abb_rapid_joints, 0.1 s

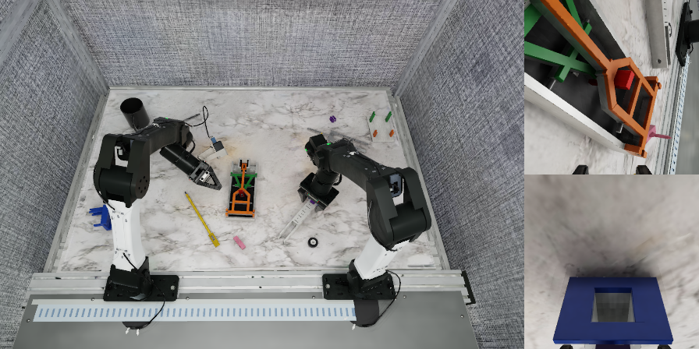R joints 19 99 62 -59 -12 59, 241 -186 37, -16 15 -97, -66 -75 -1, 48. L joints -11 126 86 -77 54 49, 290 106 67, -42 -75 -52, -51 -28 82, 28. Camera -144 -15 923, 48 -2 -87, -1 -100 2
T_ROB_R: MoveAbsJ [19.1,99.0,61.7,-59.0,-11.7,59.4], vmax, fine, tool0;
T_ROB_R: g_MoveTo 47.9;
T_ROB_L: MoveAbsJ [-11.0,125.6,86.0,-77.0,54.5,49.0], vmax, fine, tool0;
T_ROB_L: g_MoveTo 27.8;

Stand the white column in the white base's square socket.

T_ROB_R: MoveAbsJ [19.4,100.1,60.9,-57.0,-11.8,60.0], vmax, fine, tool0;
T_ROB_R: g_MoveTo 48.1;
T_ROB_L: g_MoveTo 28.3;
